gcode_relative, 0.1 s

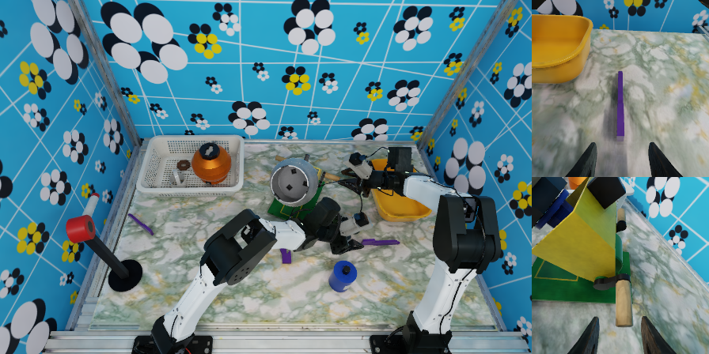R 480 -186 118, 44 76 -48, 89 -42 17, 39. L 292 -216 49, 5 -89 -46, -100 -6 2, 49. Camera -126 86 876, 62 -2 -78, -1 -100 2

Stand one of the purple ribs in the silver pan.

T1 G91 G1 X0.0 Y0.0 Z0.0 A0.0 B0.0 C0.0 S40.3
T2 G91 G1 X0.0 Y0.0 Z0.0 A0.0 B0.0 C0.0 S50.2
